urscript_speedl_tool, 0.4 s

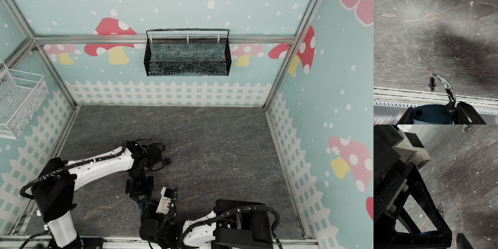R -143 811 256, -50 41 76, 69 72 7, 39. L -164 812 267, 5 92 -38, 99 1 16, 37. Camera 893, 1 78 62, 100 -1 0

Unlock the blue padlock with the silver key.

speedl(in_tool([-0.033, -0.010, -0.069, -0.01, 0.02, -0.01]), a=5) # right
rq_move(147) # right
speedl(in_tool([-0.003, 0.002, 0.002, 0.01, 0.01, 0.01]), a=5) # left
rq_move(168) # left
